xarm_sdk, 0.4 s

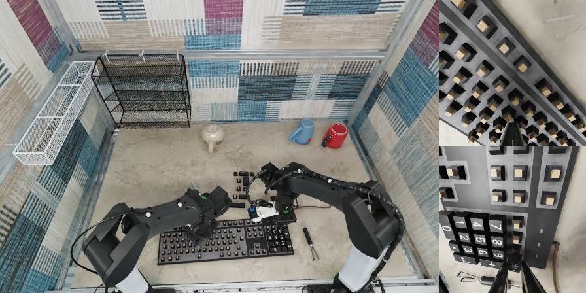R 223 -147 45, -19 -1 -98, 98 4 -19, 14. L 183 120 29, -2 2 -100, 74 -67 -3, 0. Camera -117 55 899, 63 0 -78, -2 -100 -2
right.set_servo_cartesian([222.9, -146.8, 45.1, -169.2, 0.3, 92.6])
right.set_gripper_position(129)
left.set_servo_cartesian([182.7, 120.3, 29.4, -178.3, 0.3, 47.6])
left.set_gripper_position(0)

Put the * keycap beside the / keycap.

right.set_servo_cartesian([231.2, -147.2, 87.9, -170.0, 0.1, 92.6])
right.set_gripper_position(0)
left.set_servo_cartesian([186.3, 115.4, 12.6, -179.7, 0.4, 47.1])
